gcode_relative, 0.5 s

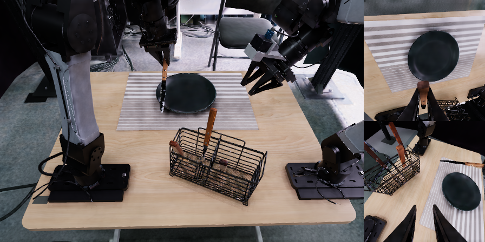R 152 -96 191, -22 69 -69, 93 36 7, 34. L 319 122 152, 4 -17 -98, -10 -98 16, 15. Camera -284 80 552, 67 -1 -75, -1 -100 1

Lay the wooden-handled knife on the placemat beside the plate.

T1 G91 G1 X-27.9 Y39.0 Z31.9 A1.2 B0.0 C7.3 S34.6
T2 G91 G1 X35.5 Y44.4 Z-43.6 A1.5 B6.9 C1.9 S11.4
